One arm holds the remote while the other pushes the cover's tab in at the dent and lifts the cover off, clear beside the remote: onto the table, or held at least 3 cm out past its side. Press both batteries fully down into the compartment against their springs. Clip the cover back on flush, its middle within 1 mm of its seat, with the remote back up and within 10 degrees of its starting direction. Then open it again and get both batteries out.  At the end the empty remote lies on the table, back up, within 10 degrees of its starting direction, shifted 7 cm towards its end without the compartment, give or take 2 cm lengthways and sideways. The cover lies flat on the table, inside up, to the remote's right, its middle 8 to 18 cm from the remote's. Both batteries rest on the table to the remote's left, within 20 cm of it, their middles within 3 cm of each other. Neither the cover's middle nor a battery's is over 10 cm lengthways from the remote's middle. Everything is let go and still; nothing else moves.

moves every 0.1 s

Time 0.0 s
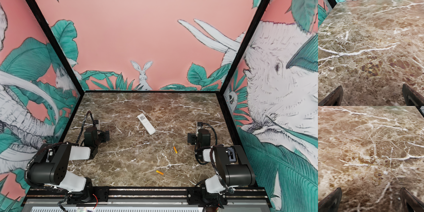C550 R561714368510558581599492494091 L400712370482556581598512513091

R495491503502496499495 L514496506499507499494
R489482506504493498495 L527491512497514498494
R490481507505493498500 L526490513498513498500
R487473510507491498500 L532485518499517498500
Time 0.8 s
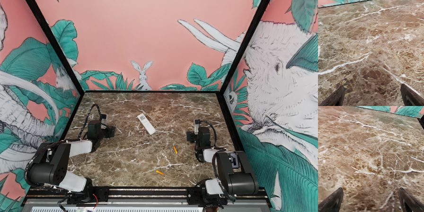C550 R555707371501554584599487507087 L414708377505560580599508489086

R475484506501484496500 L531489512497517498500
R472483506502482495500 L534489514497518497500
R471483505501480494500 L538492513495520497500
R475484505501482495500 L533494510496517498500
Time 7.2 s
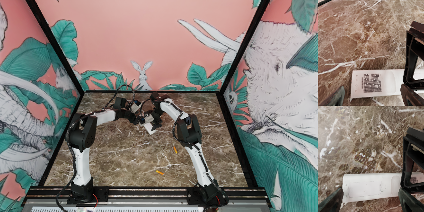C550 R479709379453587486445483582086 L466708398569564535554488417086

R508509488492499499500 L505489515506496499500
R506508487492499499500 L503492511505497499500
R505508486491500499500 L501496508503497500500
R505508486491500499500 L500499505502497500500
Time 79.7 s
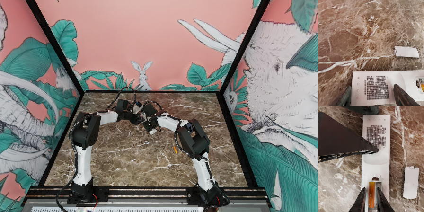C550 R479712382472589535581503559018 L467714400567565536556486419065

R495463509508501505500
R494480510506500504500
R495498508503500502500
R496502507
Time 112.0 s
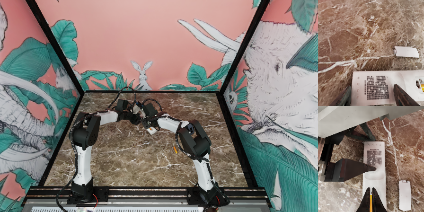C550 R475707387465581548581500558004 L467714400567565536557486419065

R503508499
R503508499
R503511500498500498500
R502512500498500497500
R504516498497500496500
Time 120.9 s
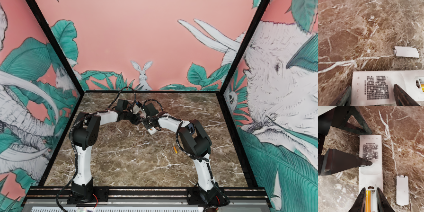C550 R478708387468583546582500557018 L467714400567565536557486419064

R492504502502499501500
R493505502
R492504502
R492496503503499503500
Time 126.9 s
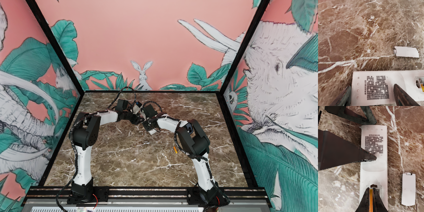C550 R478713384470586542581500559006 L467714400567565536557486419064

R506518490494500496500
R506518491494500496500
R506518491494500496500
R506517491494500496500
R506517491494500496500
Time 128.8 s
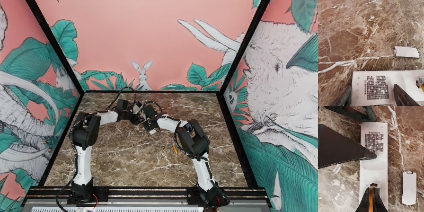C550 R478713384471587541581500559006 L467714400567565536557486419064

R505514493496500497500
R505514492496499497500
R505514493496500497500
R505513492496500497500
R505514492496500497500
R501505498499500499513
R497497504502500501513
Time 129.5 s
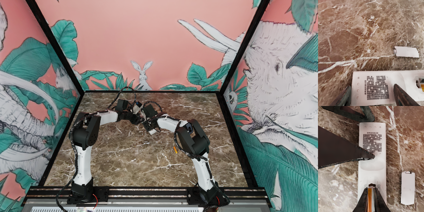C550 R479713385472587541581499558014 L467714400567565536557486419064

R494496504502500502508
R492495504503499503500
R492495504503499503500
R492496504503499503500
R491481505505499504500
R491465506507499506500
R491462506507499506500
R491459506507499506500
R491472505505499505500
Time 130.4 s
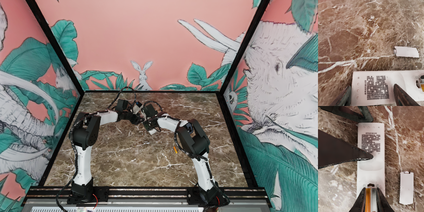C550 R479713385472587541582499558018 L467714400567565536557486419064

R492485504503499503500
R491485504504499503500
R491484504504499503500
R491484504504499504500
R491484504504499504500
R491484504504499503500
R491484504504499503500
R491484504504499503500
R491484504504499504500
R491484504504499504500
R492484504504499504500
R492485504504499503500
R491485504504499504500
R492485504504499504500
R492485504504499504500
R491485504504499503500
R491485504504499503500
R492485504504499504500
R492484504504499504500
R491485504504499504500
R491485504504499504500
R492485504504499504500
R492485504504499504500
R491484504504499504500
R491485504504499504500
R492485504504499504500
R492485504504499504500
R491485504504499504500
R492485504504499504500
R495463504506500505500
R498441504509500507500
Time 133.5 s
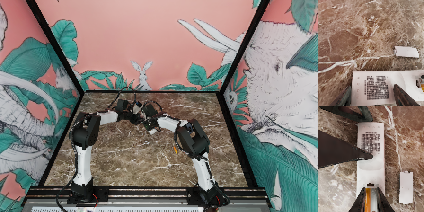C550 R480713384473587540582499558018 L467714400567565536557486419064

R498438503509500507500
R496436505509500507500
R495455507508500506500
R496477507505500503500
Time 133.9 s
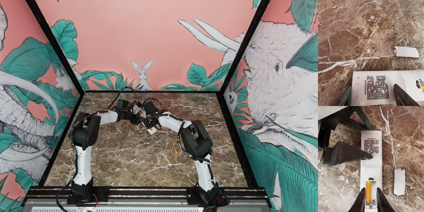C550 R479706384471586541581499558018 L467714400567565536557486419064

R498499504501500501500
R498512504499500499500
R498510505
R498501506
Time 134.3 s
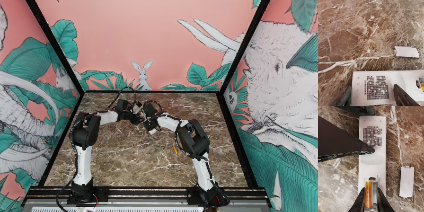C550 R480713383474589536581500558018 L467714400567565536557486419064

R496485508505501503500
R496483508505501503500
R496483508505501503500
R496483509505501503500
R496483508505501503500
R496483508505501503500
R496483509505501503500
R496483508505501503500
R496483508505501503500
R496483508505501503500
R496483508505501503500
R496461507507500505511
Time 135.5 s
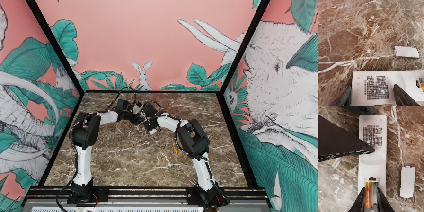C550 R480713383474590536581500558021 L467714400567565536557486419064

R496439506508500506511
R499435502508501506506
R503435498508501506500
R514451486509503507500
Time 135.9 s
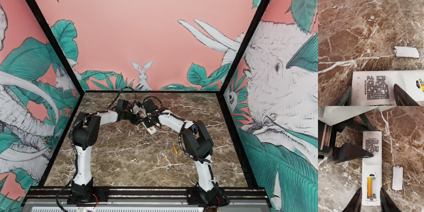C550 R480700383471587540581500558029 L467714400567565536557486419064

R524469477510505508500
R524481477509506507500
R522481482513507509500
R519476488517508512500
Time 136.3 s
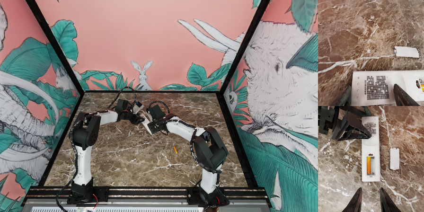C550 R489699371470585543583501555029 L467714400567565536557486419064

R523477485518509513500
R524474485520510514500
R523474487522510515500
R523476487521510515500
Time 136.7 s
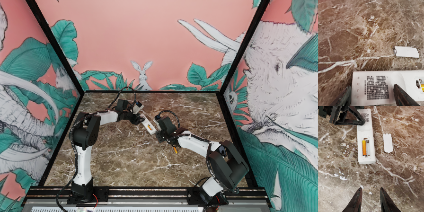C550 R499699361467577554587502550029 L467714400567565536557486419064

R524480487521510515500
R524482488521511515500
R524484487520511515500
R524485487520511515500
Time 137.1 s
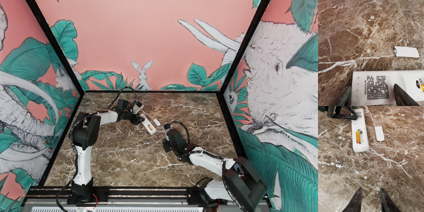C550 R508701351465567565590504544029 L467714400567565536557486419064

R525485487521511515500
R525486487521511515500
R524488488519511514500
R522487491517511513500
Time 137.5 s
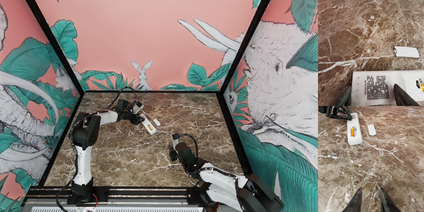C550 R516704342465556575592506539029 L467714400567565536557486419064

R519487493516510512500
R514486499513508510500
R510491502509507506500
R507495504505506504500
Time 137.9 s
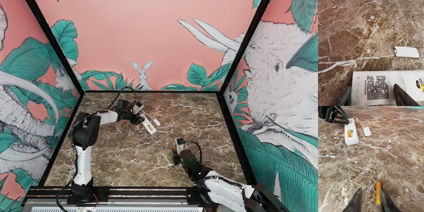C550 R520705339466549580593508535029 L467714400567565536557486419064

R506499503504505502500
R506501503503504502500
R505500503503504502500
R504496504504504503500
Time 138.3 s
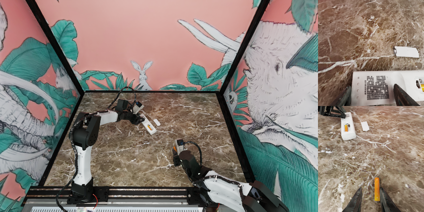C550 R521708339468552579594506534029 L467714400567565536557486419064

R503493505505504503500
R503491505506504504500
R503494504505503503500
R504497504504503502500
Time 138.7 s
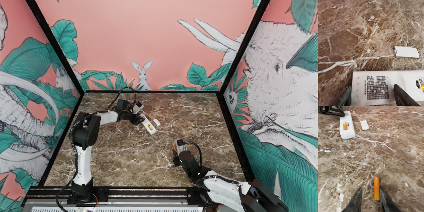C550 R521709338468553579594506534029 L467714400567565536557486419064

R504499504503503501500
R503497504503503502500
R503493505504503503500
R502491505505503503500
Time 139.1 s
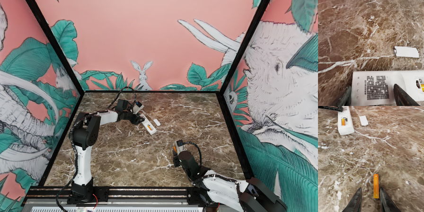C550 R522711338469555578594505534029 L467714400567565536557486419064

R502491505505503503500
R502491505505503503500
R502490505505503503500
R502490505505503503500
R502491505505503503500
R502492504505503503500
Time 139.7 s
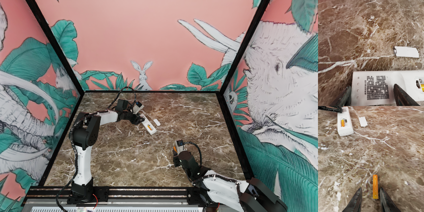C550 R522710338470554578594505533029 L467714400567565536557486419064

R501492504504502503500
R501493504504502503500
R501493504504502503500
R501493504504502503500
R501493503504502503500
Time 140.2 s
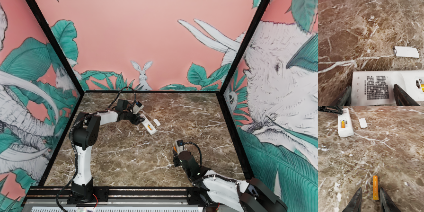C550 R522710338470554579594505533029 L467714400567565536557486419064

R502494503503502503500
R502494503503502503500
R502494503503502503500
R502494503503502503500
R501495503503502503500
R501495503503502502500
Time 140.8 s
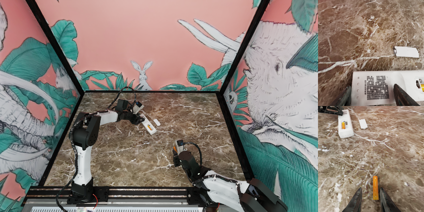C550 R522710339469553579594505533029 L467714400567565536557486419064

R501495503503502502500
R502496503503502502500
R502496503502502502500
R502496503502502502500
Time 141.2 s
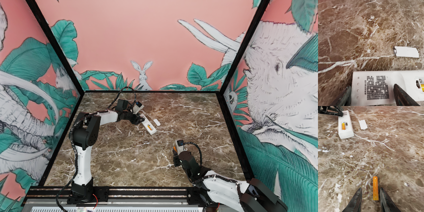C550 R522710339469552579594506533029 L467714400567565536557486419064

R501496502502502501500
R501496502
R502496503502502501500
R501496502
R501496502
R501496502
R499495507
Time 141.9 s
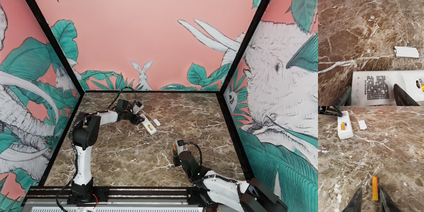C550 R522710339470553580595506532029 L467714400567565536557486419064

R496494511
R497496509502501500500
R498494507503500501500
R499497505502500500500
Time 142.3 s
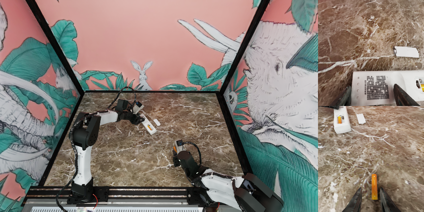C550 R522712339472556578595504531029 L467714400567565536557486419064

R500502504500500499500
R501507502498500498500
R501506502498500498500
R499503502500499499500
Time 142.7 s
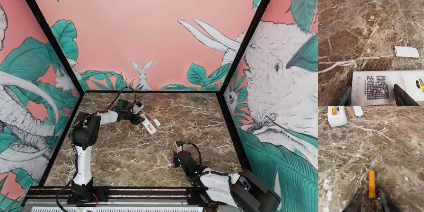C550 R524716338475560576595501531029 L467714400567565536557486419064

R499502502500499499500
R499502502500499499500
R499501502
R499501502500499500500
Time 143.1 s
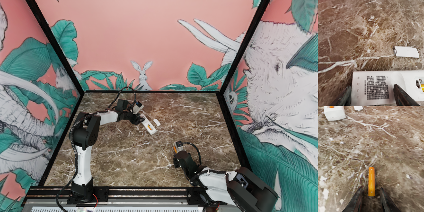C550 R524718338475562575595500531029 L467714400567565536557486419064

R499503501499499499500
R500503501
R500502500
R501502500
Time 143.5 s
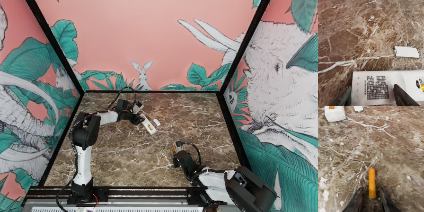C550 R523718338475562575595501531029 L467714400567565536557486419064

R501503499
R501503499
R501502499
R501503499
R501503499
R501502499
R501503499
R501502499
R501502499
R501502499
R501503499
R500501500500500499495
R500500500500500500495
R500500500500500500490
R501500500500500500490
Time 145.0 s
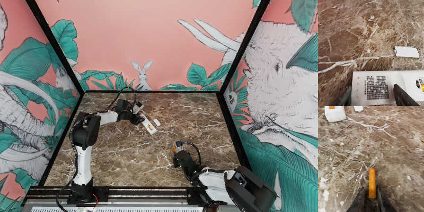C550 R523718338475561575595501531019 L467714400567565536557486419064

R501500500500500500490
R501500500500500500492
R501500500500500500493
R501500500500500500495
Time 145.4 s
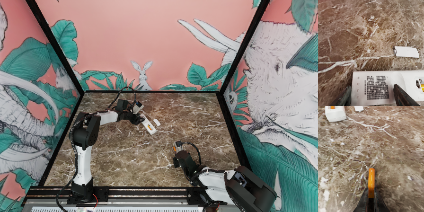C550 R523718338475562575595501531009 L467714400567565536557486419064

R501500500500500500495
R501500500500500500495
R501500500500500500505
hold
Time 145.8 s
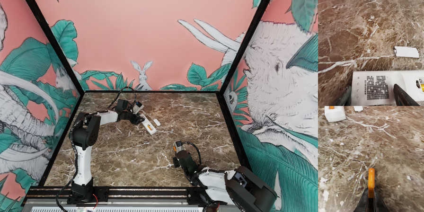C550 R524718338475562575595501531009 L467714400567565536557486419064

hold
hold
R496481504504500503500
R493461508507500507500
R491456511507499506500
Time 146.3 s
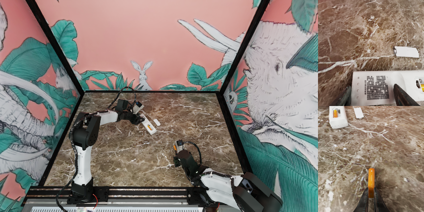C550 R523712339472557577595504531009 L467714400567565536557486419064

R489461512503498503500
R483487516494496495500
R476504521487493489500
R478509519488493490500
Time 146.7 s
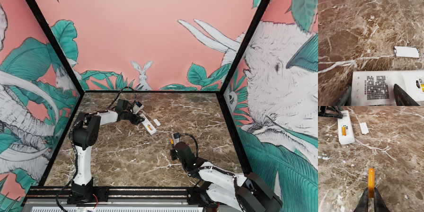C550 R518706345472562574594502534009 L467714400567565536557486419064

R475500521491493494500
R473488523495492498500
R467484530495492498500
R466487531495491497500
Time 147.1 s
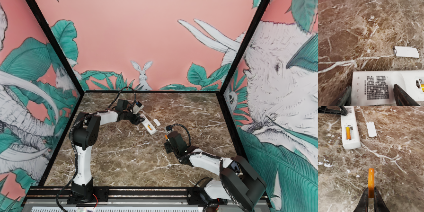C550 R509704354471568567592500540009 L467714400567565536557486419064

R466491530494490496500
R468494528493490496500
R467496528493491496500
R467498528493491496500
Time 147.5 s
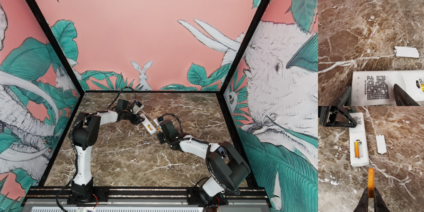C550 R499702365468573560588499547009 L467714400567565536557486419064

R467500527492491496500
R479502517494493497500
R482503514494493497500
R484505511494494496500
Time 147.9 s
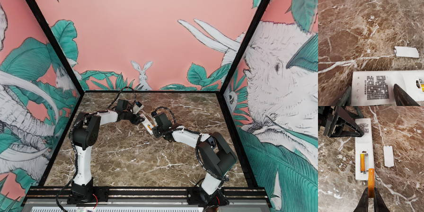C550 R492702372467578554585499553009 L467714400567565536557486419064

R480504515495494497500
R482503514495495497500
R488503508496496498500
R491506505496497498500
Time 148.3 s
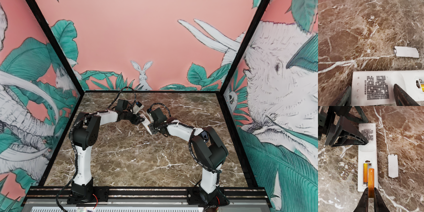C550 R487702376467580550583499556009 L467714400567565536557486419064

R494509502496497498500
R494511503496498498500
R494510503497498498500
R496508502497498499500
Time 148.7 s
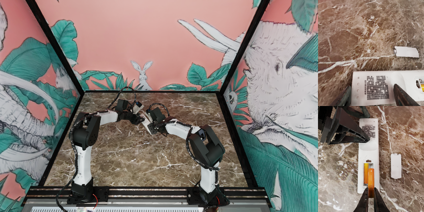C550 R486705376468583546582499557009 L467714400567565536557486419064

R498507499
R499507498498499499500
R498506499
R498506499
R498506499
R498506499
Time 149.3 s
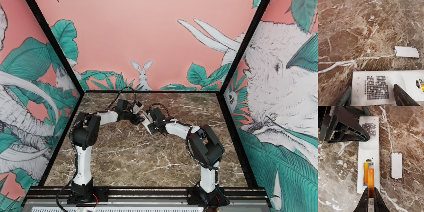C550 R487706376468583545582500558009 L467714400567565536557486419064

R498506499
R499504499
hold
R499499501
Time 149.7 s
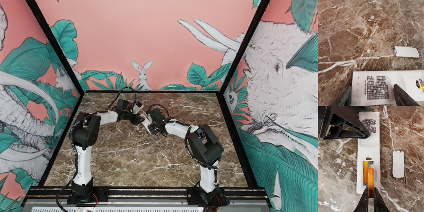C550 R487708376469584544582499558009 L467714400567565536557486419064

R498498501
R498498501
R498498501
R498498501
R498498501
R499498501
R499498502
R499498501
R498497503501500501500
R497497504502500502500
R498501504
R498504503501500500500
R498508502
R499510501499500499500
R499509502
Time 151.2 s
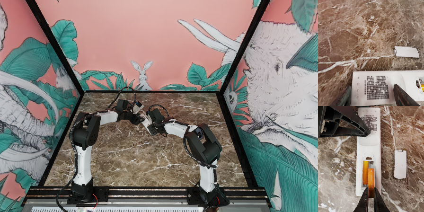C550 R487710376470585543582499558009 L467714400567565536557486419064

R500509501500500499500
R499508501500500500500
R500508501500500500500
R500507501
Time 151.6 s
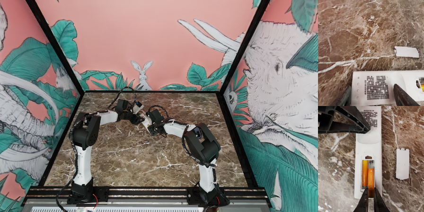C550 R487712376471586542582499558009 L467714400567565536557486419064

R499506501
R499506501
R499506502
R498507502501500500500
